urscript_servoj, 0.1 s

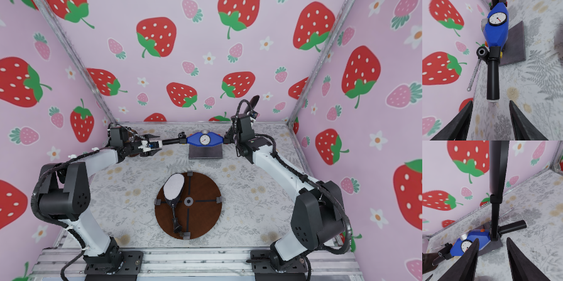R joints 22 94 75 -16 19 42, 469 -176 235, 84 -1 -55, -29 -86 -42, 45. L joints 2 108 67 1 44 82, 478 205 137, 57 -68 -46, -72 -13 -68, 59. Camera -51 -57 802, 63 0 -77, -1 -100 0
servoj([0.3837, 1.6348, 1.3140, -0.2840, 0.3301, 0.7407]) # right
rq_move(134) # right
servoj([0.0420, 1.8806, 1.1667, 0.0115, 0.7707, 1.4317]) # left
rq_move(95) # left

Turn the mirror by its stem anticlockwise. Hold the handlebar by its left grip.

servoj([0.3812, 1.7035, 1.3084, -0.2090, 0.3315, 0.7778]) # right
rq_move(120) # right
servoj([-0.0135, 1.9788, 1.2285, 0.1278, 0.7141, 1.3715]) # left
rq_move(93) # left
